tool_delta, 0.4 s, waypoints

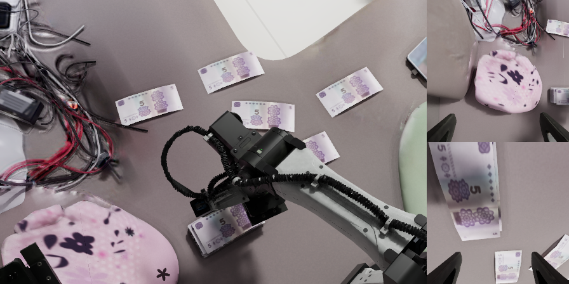R 68 863 210, -4 100 6, -42 -7 91, 80. L -269 646 42, -22 88 42, 86 -2 50, 94. Camera 950, 0 94 33, 100 0 0

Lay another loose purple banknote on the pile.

R359531546504497498501 L500500500
